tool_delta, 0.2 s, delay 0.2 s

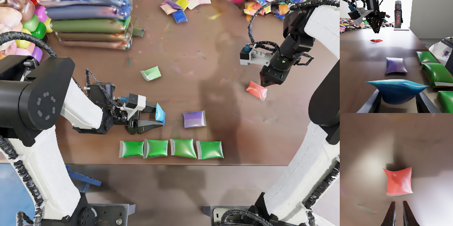R 317 508 349, 0 100 -1, 56 0 83, 11. L -31 527 231, 100 7 1, 1 -2 -100, 48. Camera 565, 0 91 42, 100 0 0

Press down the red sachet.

R500499502501498500540 L501500500500500500523
